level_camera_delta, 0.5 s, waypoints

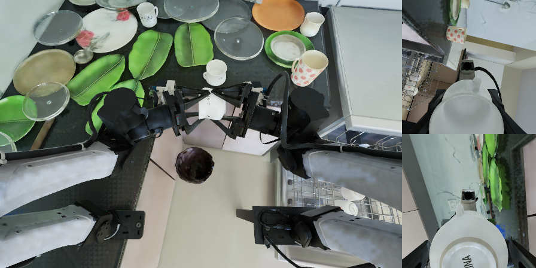R 32 391 226, -92 9 37, 0 98 -22, 91. L 1 391 229, 91 10 39, 1 -98 22, 69. Camera 553, -1 93 36, 100 1 0

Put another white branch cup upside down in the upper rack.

R500497503501501500501 L500497501501500500495
